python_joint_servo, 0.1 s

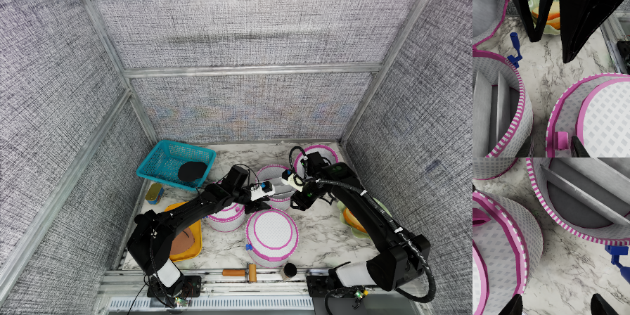R joints 20 84 81 -74 -13 -25, 262 -175 194, 12 26 -96, 71 -70 -10, 52. L joints -41 94 66 -15 39 30, 259 -58 184, 1 -86 -52, -100 -2 2, 29. Camera -104 47 903, 64 2 -77, 0 -100 -2
right.servo_j([0.344, 1.462, 1.409, -1.299, -0.223, -0.435])
right.gripper.move(0.052)
left.servo_j([-0.711, 1.637, 1.156, -0.257, 0.689, 0.515])
left.gripper.move(0.029)

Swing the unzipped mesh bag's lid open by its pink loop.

left.servo_j([-0.731, 1.666, 1.108, -0.156, 0.680, 0.492])
left.gripper.move(0.030)
